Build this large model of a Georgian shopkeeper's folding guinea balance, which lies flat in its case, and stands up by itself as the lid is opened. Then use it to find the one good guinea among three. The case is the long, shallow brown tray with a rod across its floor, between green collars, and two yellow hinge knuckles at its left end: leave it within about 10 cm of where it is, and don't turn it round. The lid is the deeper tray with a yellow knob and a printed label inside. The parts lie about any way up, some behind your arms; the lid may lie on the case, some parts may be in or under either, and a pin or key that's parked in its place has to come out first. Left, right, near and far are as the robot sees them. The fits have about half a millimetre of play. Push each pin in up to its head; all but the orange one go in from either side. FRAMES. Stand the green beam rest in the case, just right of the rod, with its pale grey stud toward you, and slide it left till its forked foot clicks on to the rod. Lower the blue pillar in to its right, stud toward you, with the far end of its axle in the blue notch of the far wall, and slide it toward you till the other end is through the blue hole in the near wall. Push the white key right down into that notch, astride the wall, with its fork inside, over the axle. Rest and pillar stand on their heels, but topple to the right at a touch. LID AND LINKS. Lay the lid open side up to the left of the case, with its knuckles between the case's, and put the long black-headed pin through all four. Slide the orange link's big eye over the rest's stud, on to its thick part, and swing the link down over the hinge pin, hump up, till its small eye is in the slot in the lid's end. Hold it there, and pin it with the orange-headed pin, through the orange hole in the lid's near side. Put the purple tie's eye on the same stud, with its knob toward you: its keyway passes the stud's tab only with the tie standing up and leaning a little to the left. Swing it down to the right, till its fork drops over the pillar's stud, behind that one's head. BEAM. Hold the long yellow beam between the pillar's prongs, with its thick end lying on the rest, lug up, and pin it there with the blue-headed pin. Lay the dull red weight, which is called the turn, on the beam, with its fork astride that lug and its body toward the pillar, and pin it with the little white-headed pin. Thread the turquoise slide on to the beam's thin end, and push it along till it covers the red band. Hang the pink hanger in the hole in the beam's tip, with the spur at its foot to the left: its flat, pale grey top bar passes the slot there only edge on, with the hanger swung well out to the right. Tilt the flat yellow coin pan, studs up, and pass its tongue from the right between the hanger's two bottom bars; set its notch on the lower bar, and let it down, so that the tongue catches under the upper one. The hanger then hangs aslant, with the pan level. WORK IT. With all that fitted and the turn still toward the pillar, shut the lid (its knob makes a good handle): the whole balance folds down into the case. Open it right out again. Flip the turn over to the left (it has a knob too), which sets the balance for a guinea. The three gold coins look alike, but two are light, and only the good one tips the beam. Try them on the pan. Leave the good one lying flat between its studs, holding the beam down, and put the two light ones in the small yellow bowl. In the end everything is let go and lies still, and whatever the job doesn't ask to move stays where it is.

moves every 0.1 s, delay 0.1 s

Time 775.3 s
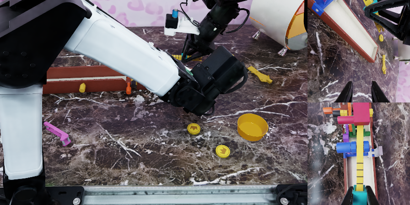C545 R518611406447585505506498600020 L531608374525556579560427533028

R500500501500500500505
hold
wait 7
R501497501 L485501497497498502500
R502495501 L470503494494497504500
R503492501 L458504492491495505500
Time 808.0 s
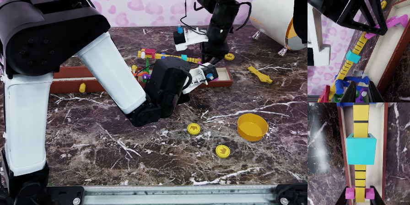C545 R535619405479598499507503600026 L514611390526529592536585463019

R495487503505497516500
R495486503505497516500
R495486503505498516500
R494486502505498516500
R494486503505498516500
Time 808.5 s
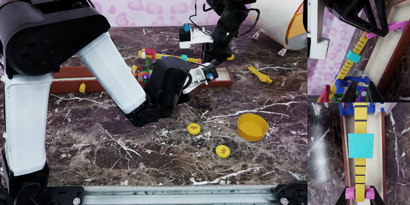C545 R534619405465594500507503600026 L514611390526529592536585463019

R494485503505498516500
R494486502505497516500
R495487502505497516500
R495488502505497516500
R494489502505498516500
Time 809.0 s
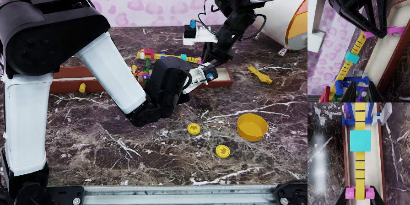C545 R533619405451587501507503600026 L514611390526529592536585463019

R494489502505498516500
R494490502505498516500
R495490502504498516500
R495491502504498516500
R495492501504498515500
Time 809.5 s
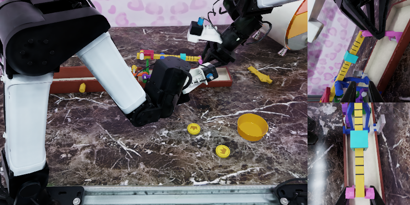C545 R531618406438578502507503600026 L514611390526529592536585463019

R495492501504498515500
R496492500505498515500
R496492500504498515500
R497493500504498515500
R497492500504499514500
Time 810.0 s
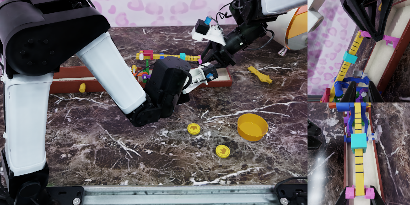C545 R530618406427568503507503600026 L514611390526529592536585463019

R497492500504499515500
R496493500504499515500
R498493501503499511500
R499493501503499508500
R500494501502500505500
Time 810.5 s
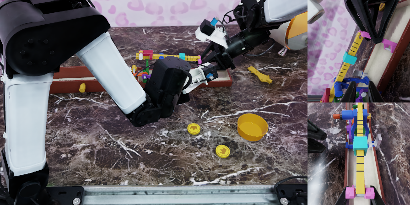C545 R529617406419559504506502600026 L514611390526529592536585463019

R500495500502500505500
R500495499501500504500
R501495500501500504500
R500494500501500503500
R500495500
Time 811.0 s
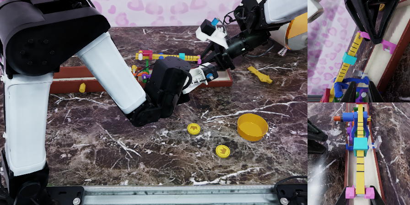C545 R528617405418556504505501600026 L514611390526529592536585463019

R500496500
R500496500
R500496500
R500496500
R500496500
R500497500
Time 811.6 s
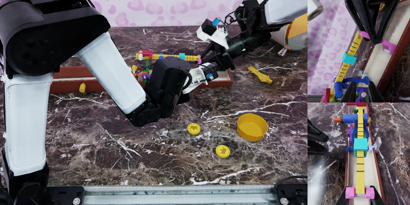C545 R528616405417556504505501600026 L514611390526529592536585463019

R500498500
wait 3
R502500500
R504499500501500498500
R505499499501500495500
R505499499501500493500
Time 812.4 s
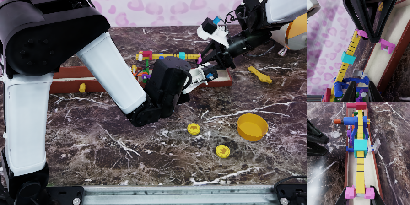C545 R528615405417556504506501600026 L514611390526529592536585463019

R506499500501500489500
R507500501501499487500
R508500502502499485500
R507500502502499484500
R506500501502499483500
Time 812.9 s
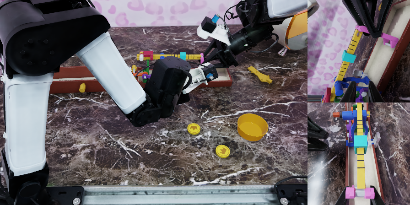C545 R531616405424565504507502600026 L514611390526529592536585463019

R505499502502499483500
R505499502502499483500
R506500502502499482500
R506500502502499482500
R506500502502499482500
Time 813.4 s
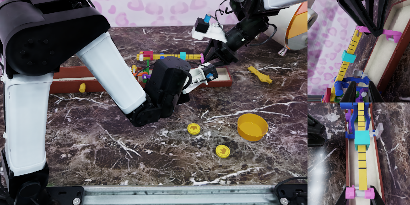C545 R532616405436577503507501600026 L514611390526529592536585463019

R507500502502499483500
R507500502501499483500
R508501502501499482500
R507501502500499482500
R507503501500500482500
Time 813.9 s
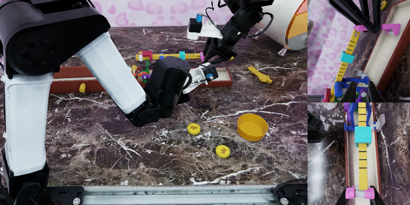C545 R533614405450587504505498600026 L514611390526529592536585463019

R507505500499500482500
R508508500498501482500
R509510500497501481500
R510512500497501481500
R510513499497501481500
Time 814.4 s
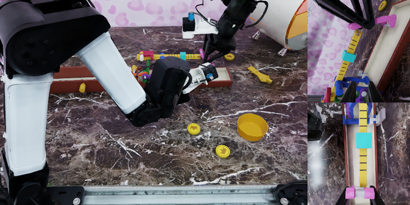C545 R534611406465593505505496600026 L514611390526529592536585463019

R510512499497501481500
R509511500497501481500
R509510501497501481500
R510510499497501480500
R511510498497501480500
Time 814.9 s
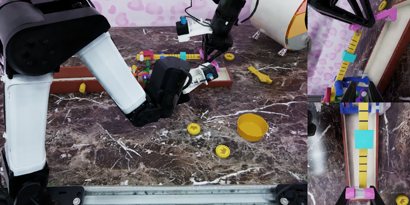C545 R535611406481598504505497600026 L514611390526529592536585463019

R511510498497501480500
R510510499497501484500
R509510499497500488500
R509511499497500491500
R507510500498500493500
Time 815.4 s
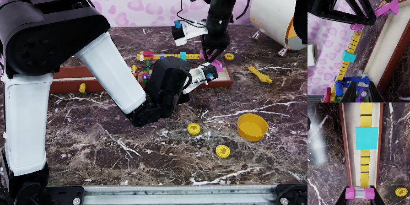C545 R537611405493600503505498600026 L514611390526529592536585463019

R505510502499500494500
R504510502499500494500
R503509501499499495500
R502505500499499497500
hold
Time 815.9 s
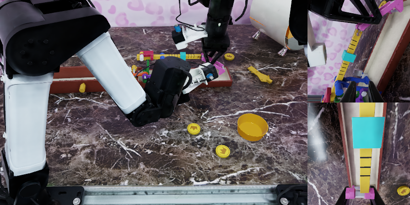C545 R538614405498600501505499600026 L514611390526529592536585463019

hold
hold
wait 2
R501500503501499500500
R502500506
R502500506502498500500
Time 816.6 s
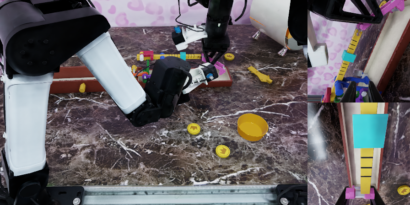C545 R538614405498600502505498600026 L514611390526529592536585463019

R502501505
R502502503
R502502503
R502502503
R502502503
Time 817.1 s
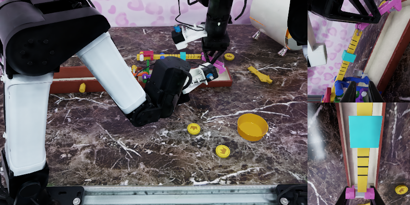C545 R538613406499600503504497600026 L514611390526529592536585463019

R502502503
R501502502
R501502500
R501502500
R501502499
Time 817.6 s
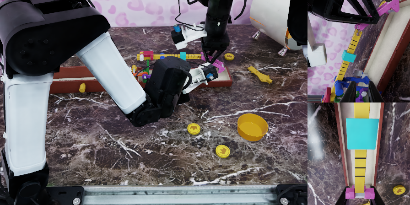C545 R538613407498600504503496600026 L514611390526529592536585463019

hold
R501501499
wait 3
R500501499498500500500
R500502499497500500500
R500501499
hold
R498495499
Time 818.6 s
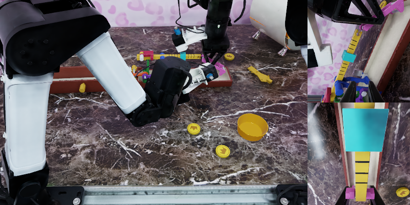C545 R539616406500600501503499600026 L514611390526529592536585463019

R497494500
R497495500
R497496499
R498498499
R499500498
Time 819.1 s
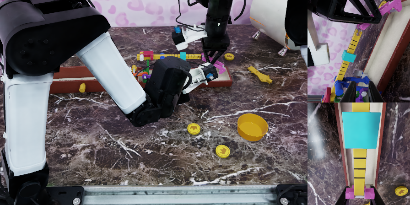C545 R538614406499600501503499600026 L514611390526529592536585463019

hold
hold
hold
R500500500
R500499501
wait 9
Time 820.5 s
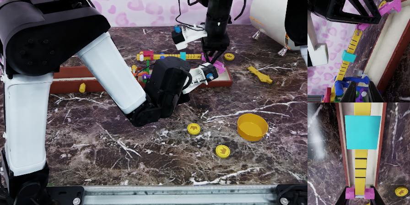C545 R538614406498600501503499600026 L514611390526529592536585463019

hold
R498500499
R495500498
R495500498
R495501499
R495502499
R494502498
R494503498
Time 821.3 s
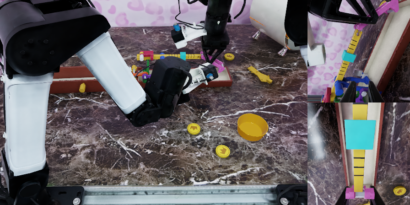C545 R538613407498600502502498600026 L514611390526529592536585463019

R494504498
R493504498
R494504498
R493504498
R493503499
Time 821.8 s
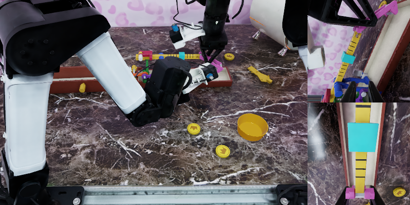C545 R536613407498600501502499600026 L514611390526529592536585463019

R493503499
R492503499
R492504498
R493504499
R493504499
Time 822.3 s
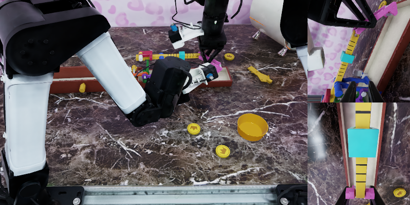C545 R535613406498600501502499600026 L514611390526529592536585463019

R495504500
R496504501
R497503501
R498502501
hold
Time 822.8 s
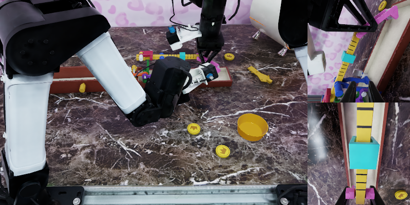C545 R534614406498600500503500600026 L514611390526529592536585463019

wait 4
R499500500
R499499500501500500500
R498499500
R498499501502500499500
R498499500
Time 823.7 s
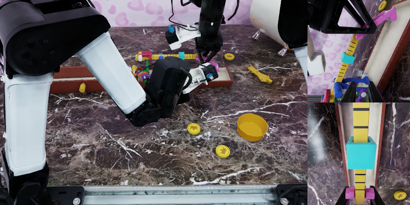C545 R534614406498600501503499600026 L514611390526529592536585463019

hold
hold
hold
hold
hold
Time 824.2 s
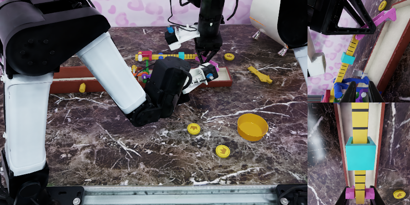C545 R534614407499600502503498600026 L514611390526529592536585463019

R500500500500499503500
R501500501499499505500
R500500501499498506500
R500497502499498508500
R499496502500497509500
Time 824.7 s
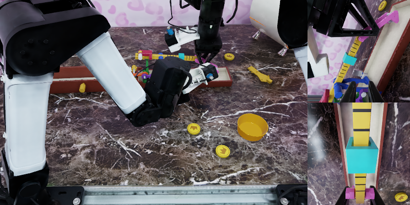C545 R534616406497600501503499600026 L514611390526529592536585463019

R499494501500498510500
R499492501501498510500
R498488502502498510500
R499486503502498511500
R498487503502498511500
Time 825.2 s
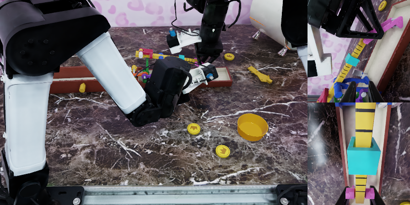C545 R533618406490599500503501600026 L514611390526529592536585463019

R499488502502498511500
R498488502502498511500
R498488502502498510500
R498487503502498510500
R498488502502498511500
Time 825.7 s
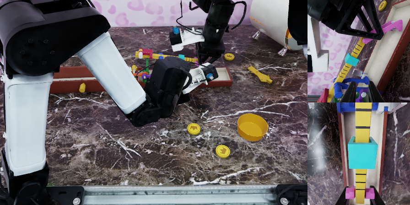C545 R532618406481598499502501600026 L514611390526529592536585463019

R498488502502498511500
R498487502502498511500
R498486503503498511500
R498487502503499511500
R498487502503499511500
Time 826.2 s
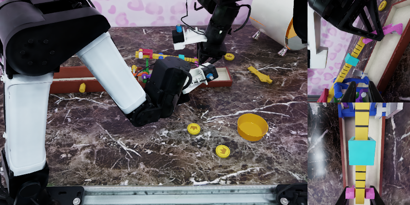C545 R532619406473596499502501600026 L514611390526529592536585463020

R497487502503498511500
R497487503503498511500
R498487502502498511500
R498486502502498511500
R498486502503498511500
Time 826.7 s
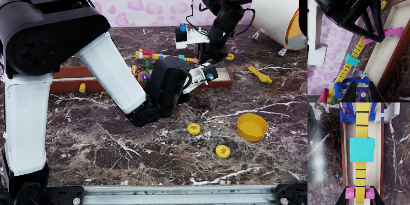C545 R531619406465594499503502600026 L514611390526529592536585463020

R498486502503498511500
R498486502503498509500
R498487502502498507500
R499487502502499505500
R500488501502499505500
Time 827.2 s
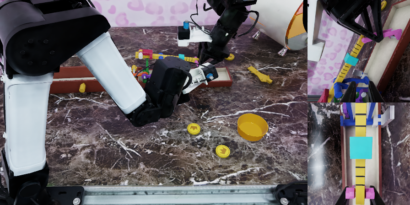C545 R531619406459591500503501600026 L514611390526529592536585463020

R500489501502499504500
R499491500502499503500
R499496500
hold
R501503500
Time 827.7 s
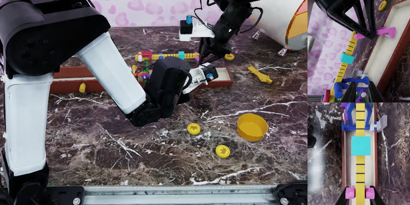C545 R531615407455590502502499600026 L514611390526529592536585463020

R501502500
R501502500
R501502500
R501502500
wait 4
R500502500500500502500
R499502500500500506500
R498501500500500508500
R496498501500499511500
R495495502501499512500
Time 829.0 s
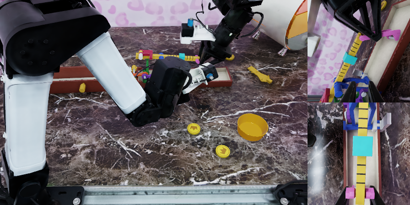C545 R531618406451587501502501600026 L514611390526529592536585463020

R494494502502499512500
R494494501502499512500
R494492502503498512500
R494491502502498513500
R495492502502499513500
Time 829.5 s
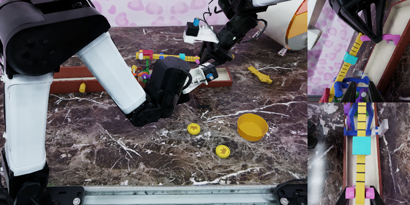C545 R529618406440580501502501600026 L514611390526529592536585463020

R495492501502499513500
R495492501502499513500
R494493501502499512500
R494493501502499512500
R495493501502499512500
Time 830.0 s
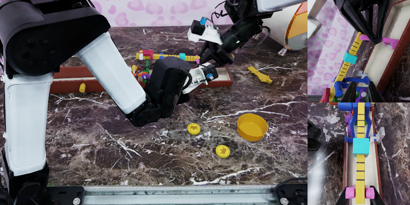C545 R528618406430571501503501600026 L514611390526529592536585463020

R496493501501499512500
R496493501501499512500
R495494501501499512500
R495495501501499512500
R495496501501499513500
